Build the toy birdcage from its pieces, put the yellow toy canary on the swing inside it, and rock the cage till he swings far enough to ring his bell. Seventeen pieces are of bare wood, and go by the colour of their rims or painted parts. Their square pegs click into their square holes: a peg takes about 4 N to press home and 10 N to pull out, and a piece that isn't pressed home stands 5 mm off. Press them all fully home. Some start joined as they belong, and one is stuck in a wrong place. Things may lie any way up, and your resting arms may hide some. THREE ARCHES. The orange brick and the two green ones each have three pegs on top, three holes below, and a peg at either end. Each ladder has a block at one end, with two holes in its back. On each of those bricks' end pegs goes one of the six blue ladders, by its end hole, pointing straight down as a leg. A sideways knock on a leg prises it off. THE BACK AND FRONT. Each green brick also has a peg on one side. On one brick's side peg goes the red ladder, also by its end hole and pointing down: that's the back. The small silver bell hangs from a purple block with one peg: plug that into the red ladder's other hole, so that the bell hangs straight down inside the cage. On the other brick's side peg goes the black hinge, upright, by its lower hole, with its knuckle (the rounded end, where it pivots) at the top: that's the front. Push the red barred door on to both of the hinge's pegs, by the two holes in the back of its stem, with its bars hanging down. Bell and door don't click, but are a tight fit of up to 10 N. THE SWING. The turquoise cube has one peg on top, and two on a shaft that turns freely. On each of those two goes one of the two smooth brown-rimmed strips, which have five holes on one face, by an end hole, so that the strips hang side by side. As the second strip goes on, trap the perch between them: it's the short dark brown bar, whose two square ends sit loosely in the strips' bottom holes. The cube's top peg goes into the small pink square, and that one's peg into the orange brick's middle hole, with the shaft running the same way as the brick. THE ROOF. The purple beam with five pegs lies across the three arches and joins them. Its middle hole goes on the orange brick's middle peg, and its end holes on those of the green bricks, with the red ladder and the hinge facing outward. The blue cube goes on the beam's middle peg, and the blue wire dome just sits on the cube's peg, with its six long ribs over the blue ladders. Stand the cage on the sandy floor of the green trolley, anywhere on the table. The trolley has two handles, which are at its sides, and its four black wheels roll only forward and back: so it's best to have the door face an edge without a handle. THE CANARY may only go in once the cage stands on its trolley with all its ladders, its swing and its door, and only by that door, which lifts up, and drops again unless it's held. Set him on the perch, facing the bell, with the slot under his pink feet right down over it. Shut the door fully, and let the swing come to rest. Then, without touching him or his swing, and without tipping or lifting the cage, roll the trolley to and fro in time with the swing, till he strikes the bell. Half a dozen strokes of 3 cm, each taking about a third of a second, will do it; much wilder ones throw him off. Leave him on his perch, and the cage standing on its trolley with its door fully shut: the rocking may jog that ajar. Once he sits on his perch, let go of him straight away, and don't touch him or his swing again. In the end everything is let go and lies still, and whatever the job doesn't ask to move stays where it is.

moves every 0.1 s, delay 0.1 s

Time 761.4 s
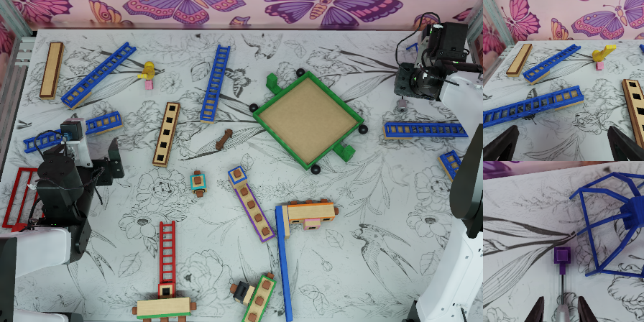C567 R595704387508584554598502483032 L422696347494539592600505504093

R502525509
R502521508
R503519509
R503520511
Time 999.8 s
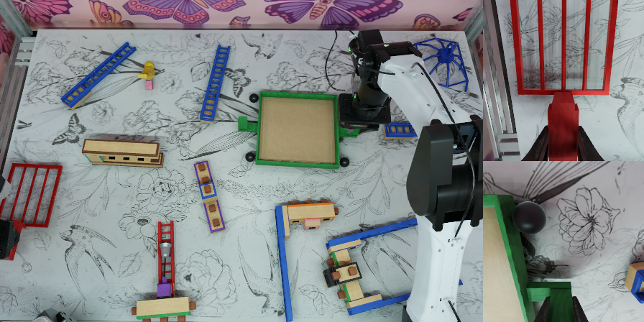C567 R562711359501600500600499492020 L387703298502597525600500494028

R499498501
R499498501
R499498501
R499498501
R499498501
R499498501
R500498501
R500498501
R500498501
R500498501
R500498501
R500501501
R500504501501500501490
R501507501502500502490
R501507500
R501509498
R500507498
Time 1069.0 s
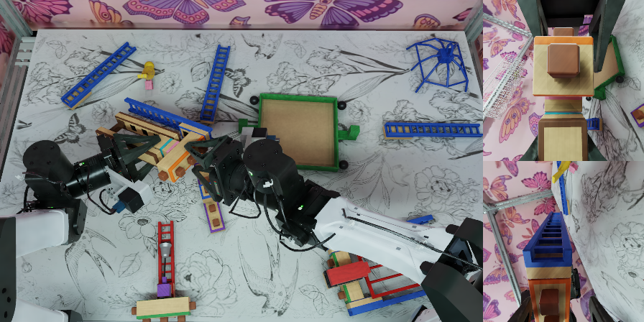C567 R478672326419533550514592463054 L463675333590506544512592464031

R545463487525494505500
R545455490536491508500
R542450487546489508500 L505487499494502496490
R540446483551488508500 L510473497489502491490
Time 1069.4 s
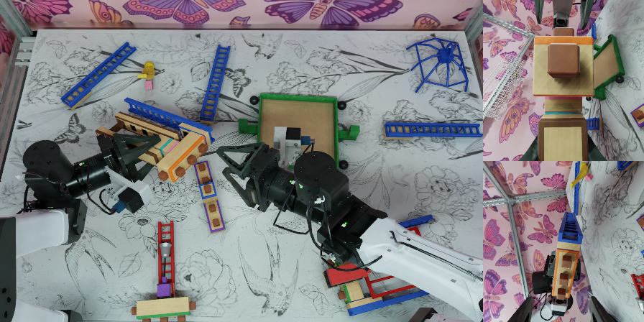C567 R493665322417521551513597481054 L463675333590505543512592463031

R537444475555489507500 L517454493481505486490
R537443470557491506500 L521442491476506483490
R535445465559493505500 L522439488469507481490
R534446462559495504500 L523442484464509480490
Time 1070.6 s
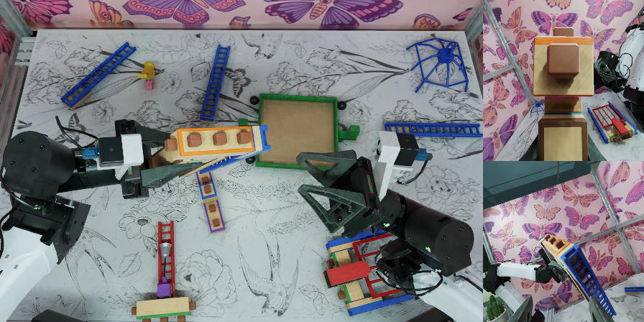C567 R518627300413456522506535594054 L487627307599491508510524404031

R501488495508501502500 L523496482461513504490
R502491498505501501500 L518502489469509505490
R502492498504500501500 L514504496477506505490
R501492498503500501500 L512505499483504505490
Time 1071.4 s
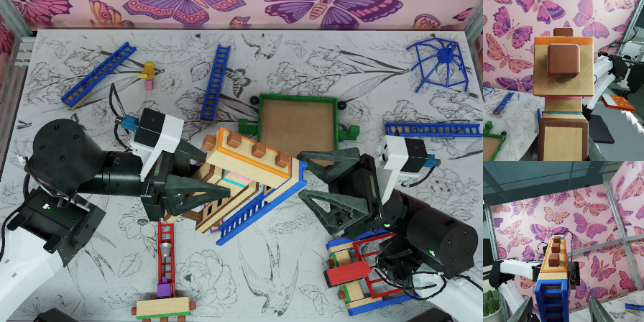C567 R518622298414452517505524597054 L496626297600497491491478403031

L502498506
L502497506
L502497505
L501498504
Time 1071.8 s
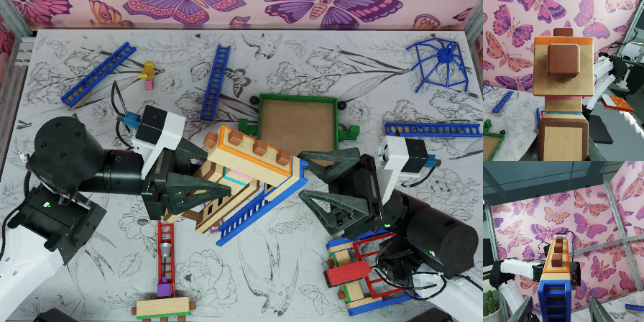C567 R518622298414452517505524597054 L496626298600498491491477403031

L501499503
L500500502
hold
hold
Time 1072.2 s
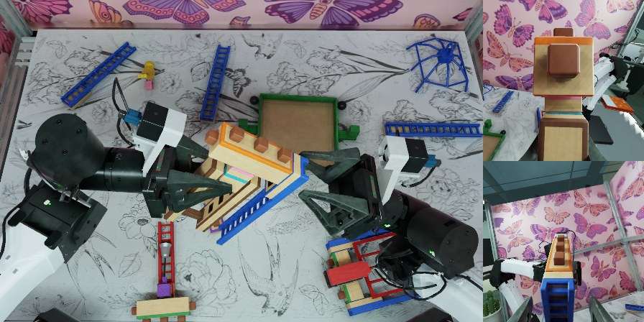C567 R518622298414452517505524597054 L496625298600498492491476403031

hold
hold
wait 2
R496497500499501500500
R492495500499502500500
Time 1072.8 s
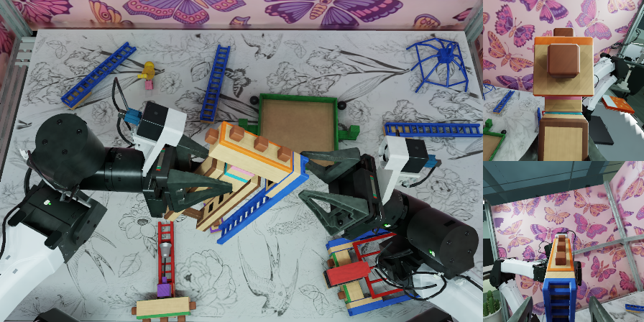C567 R518622298414452517505524597054 L496625299600498492492476403031

R488494502
R486495506499503500500
R486498511498503499500
R486499512497503499500
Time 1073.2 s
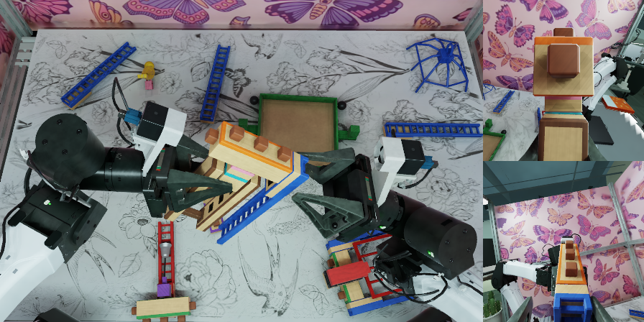C567 R515619296414451515504522597054 L496625299600498492492476403031

R489502511497503499500
R489502510497503499500
R490502509497503499500
R490501509497503499500
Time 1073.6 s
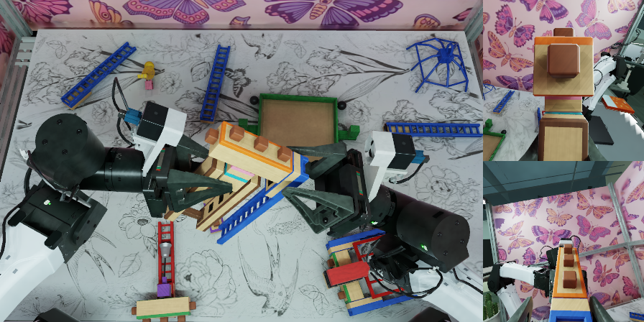C567 R512617297414451515505522597054 L496625299600498492492476403031

R490501509497503499500
R489502509497502499500
R489502509497502499500
R491503508498502499500
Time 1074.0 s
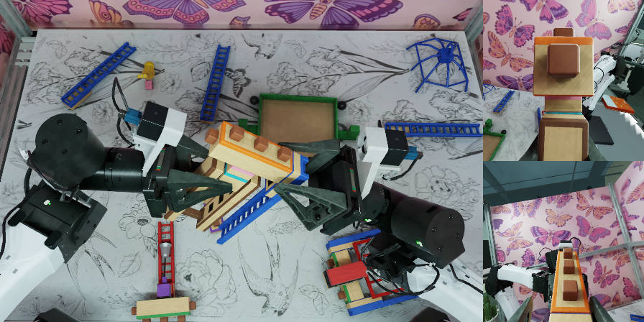C567 R509616298414451516505523597054 L496625299600498492492476403031

R494504507498502499500
R496504507498502499500
R496504506
R496504505
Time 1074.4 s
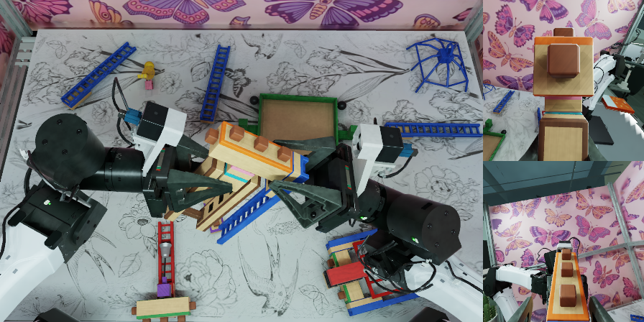C567 R508615299414452516506523597054 L496625299600498492492476403031

R496505505
R497504505
R499503503
hold
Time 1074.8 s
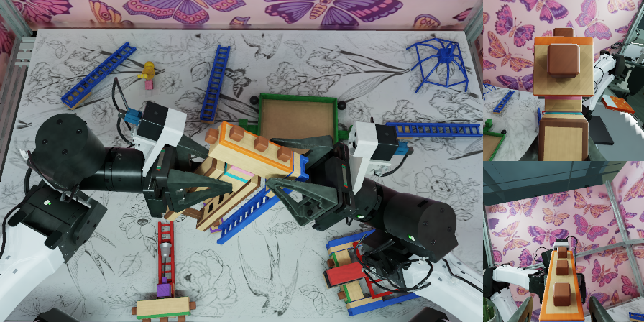C567 R508616300414453518507524597054 L496625299600498492492476403031

hold
hold
hold
R500500499500500501460
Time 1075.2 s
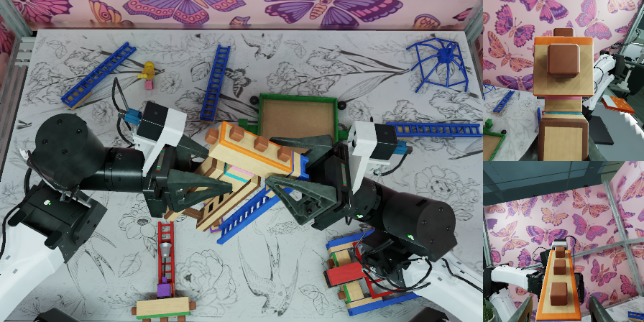C567 R508617300414453519508525597054 L496625299600498492492476403031

R500500499500500501460
R500500499500500500464
R500500500500500500470
R500500500500500500470
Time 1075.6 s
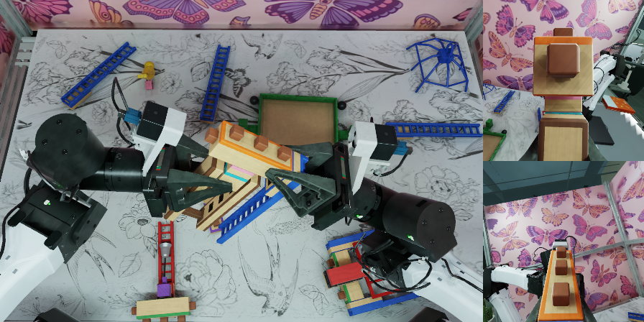C567 R508616300414452519508524597031 L496625299600498493492476403031

R500500500500500500470
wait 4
L500500500501500500525
L500500500501500500525
L500500500501500500522
R501498499 L501504501
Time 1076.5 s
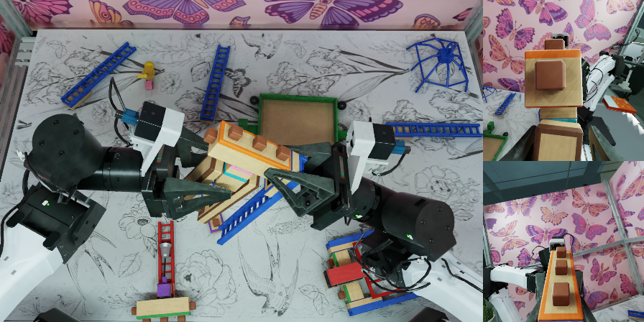C567 R507617300414453519508525596031 L496624298600497493492479403054

R502497498 L501508502496500502500
R502497498 L501508502496500502500
R502497499 L501508502496500502500
R502497498 L501508502496500502500
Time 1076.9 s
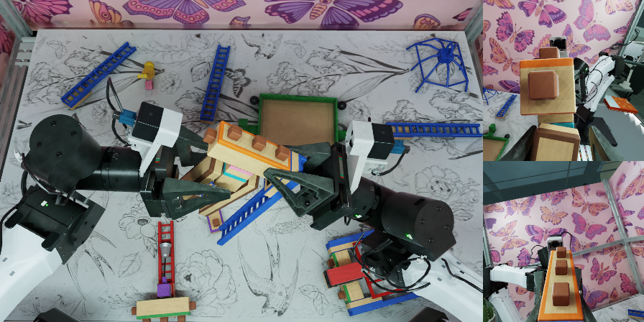C567 R507617300413454519508526596031 L496623298600496493492480402054

R502497498 L501507502497500502500
R502497498 L501506502497500501500
R502498499 L501505502
R501498499 L501503501
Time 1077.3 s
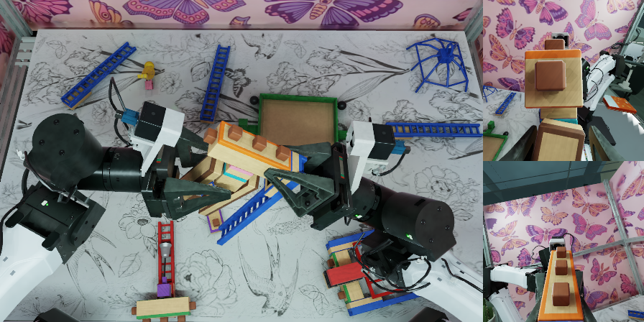C567 R507617300414453519508525597031 L496624299600497493492478403054

L500502501
hold
hold
hold
L497502500
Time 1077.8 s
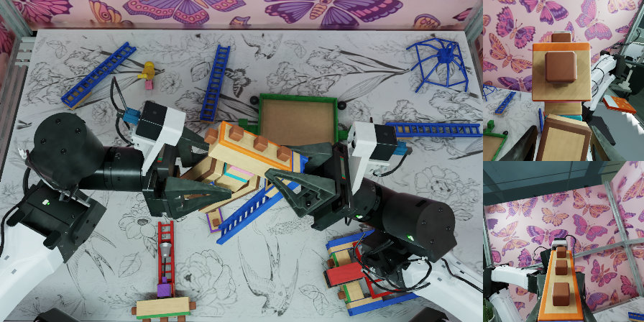C567 R507616300414452519507524597031 L496625299600498493492477403054

L493501501
L488501501
L484499501
L481498499
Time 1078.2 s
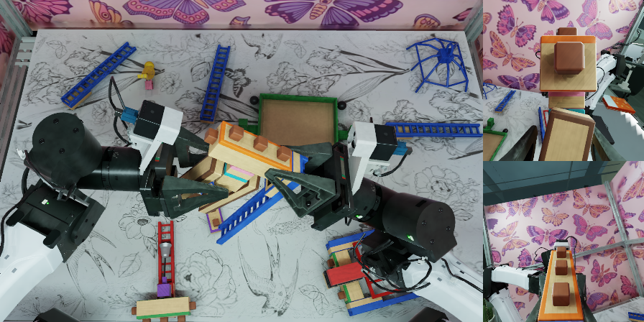C567 R507616300414452519507524597031 L495626300600498493493476403054

L480497496502501500500
L479495495503501500500
L478495494503501500500
L475497495
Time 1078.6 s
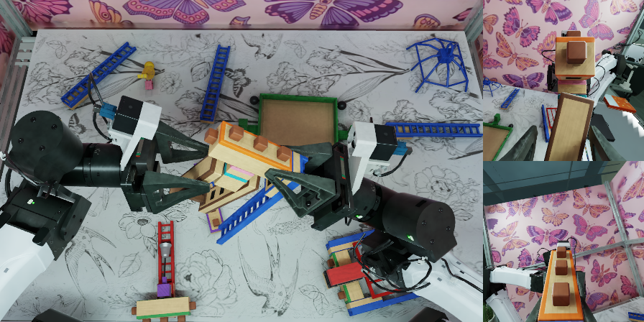C567 R507616300414452519507524597031 L489626301600498495494477403054

L472498496501502499500
L473496504497500498500
L476493509495499496500
L490492530486492495500
